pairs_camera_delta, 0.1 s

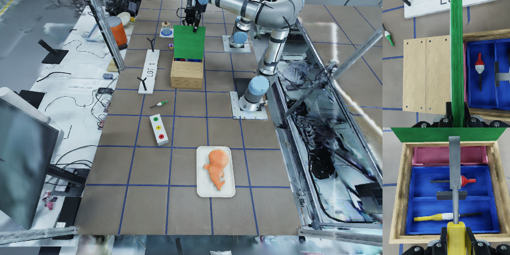R -11 -761 1335, -5 86 50, -100 -5 -1, 22. L 26 -677 1149, -25 70 67, 3 -69 72, 13. Camera 1014, 3 -48 -87

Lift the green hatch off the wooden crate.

R: position x=+11 y=-13 z=+8 rotation rx=+5.6 ry=+0.2 rz=+0.1 grip=-22 | L: position x=+0 y=+10 z=-10 rotation rx=+0.1 ry=+0.1 rz=+0.0 grip=-13
